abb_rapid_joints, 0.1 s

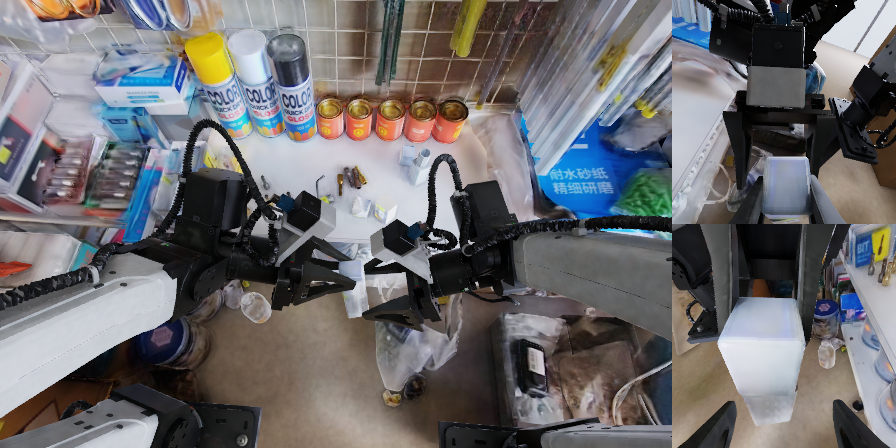R joints 14 94 37 -24 -67 -64, 200 -23 66, -15 91 -39, 97 6 -25, 70. L joints -15 77 27 1 69 28, 205 12 122, -1 -96 -27, -95 -7 30, 29. Camera 56 0 549, 46 6 -89, 7 -100 -3
T_ROB_R: MoveAbsJ [13.7,93.5,36.7,-24.1,-66.9,-64.3], vmax, fine, tool0;
T_ROB_R: g_MoveTo 70.2;
T_ROB_L: MoveAbsJ [-15.2,76.9,27.5,0.9,68.7,28.4], vmax, fine, tool0;
T_ROB_L: g_MoveTo 28.7;

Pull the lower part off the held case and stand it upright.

T_ROB_R: MoveAbsJ [15.4,91.2,33.9,-18.7,-69.1,-57.3], vmax, fine, tool0;
T_ROB_R: g_MoveTo 70.0;
T_ROB_L: MoveAbsJ [-15.2,76.1,27.6,-0.1,69.3,28.5], vmax, fine, tool0;
T_ROB_L: g_MoveTo 0.0;
